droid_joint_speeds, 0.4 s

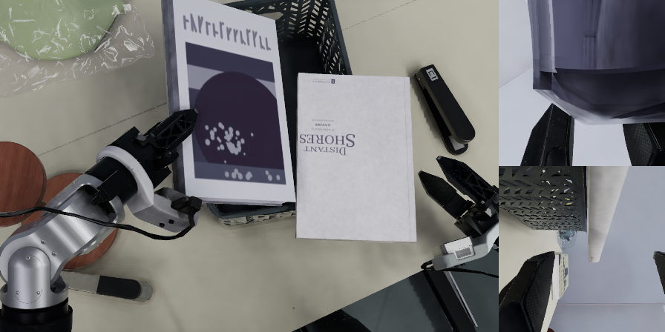R joints 12 -22 -49 -4 -46 -66 10, 222 -249 142, 92 39 0, 0 -1 100, 67. L joints -76 53 -33 15 31 -49 -36, 371 24 246, 45 -78 -44, 19 57 -80, 27. Camera 151 37 833, 24 -10 -97, -39 -92 0

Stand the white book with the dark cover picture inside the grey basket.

[0.00, 0.00, 0.00, 0.00, 0.00, 0.00, 0.00, 0.20, -0.34, -0.14, -0.18, 0.25, 0.01, -0.11, -0.25, 0.86]
